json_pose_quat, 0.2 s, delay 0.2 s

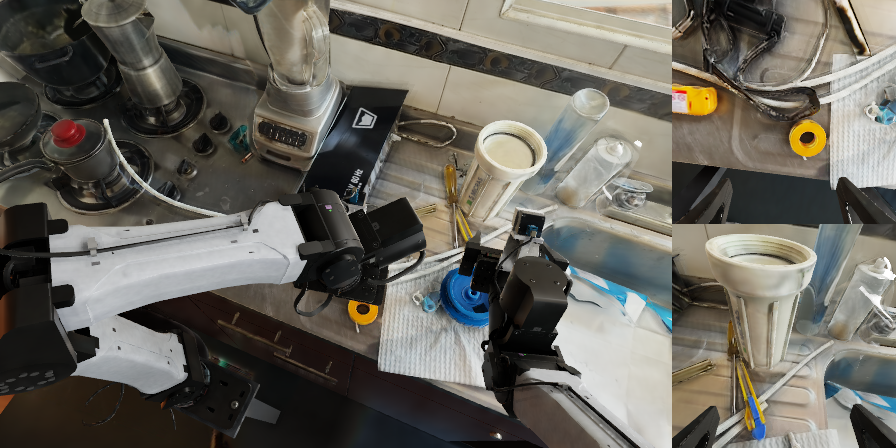R 378 -161 127, 93 7 -37, 11 -99 11, 95. L 222 61 126, 25 3 -97, 17 -99 2, 78. Camera 14 -14 706, 44 19 -88, 38 -92 0
{"right": {"position": [0.378, -0.161, 0.127], "rotation": [0.014, 0.825, 0.079, 0.560], "gripper": 0.095}, "left": {"position": [0.222, 0.061, 0.126], "rotation": [0.003, -0.988, -0.084, -0.126], "gripper": 0.078}}

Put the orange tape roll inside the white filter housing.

{"right": {"position": [0.412, -0.131, 0.132], "rotation": [-0.038, 0.717, 0.045, 0.694]}, "left": {"position": [0.213, 0.018, 0.082], "rotation": [0.027, -0.979, -0.134, -0.151], "gripper": 0.075}}
